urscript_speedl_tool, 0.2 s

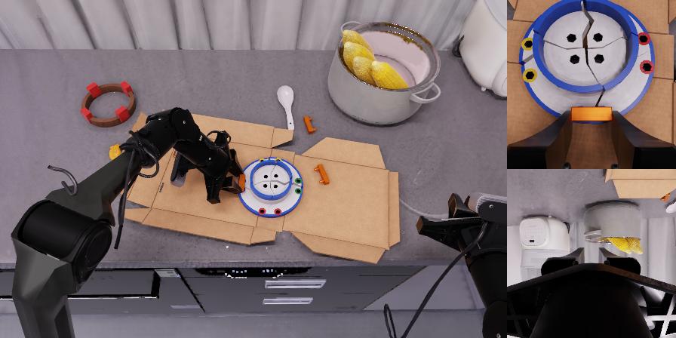R 338 510 246, 17 40 90, -98 -1 19, 17. L -35 679 383, 49 87 -2, -8 2 -100, 37. Camera 711, 0 85 52, 100 0 0

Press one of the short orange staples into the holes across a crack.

speedl(in_tool([0.000, 0.000, 0.000, 0.00, 0.00, 0.00]), a=5) # right
rq_move(206) # right
speedl(in_tool([-0.042, 0.013, 0.040, -0.10, -0.12, 0.00]), a=5) # left
rq_move(255) # left
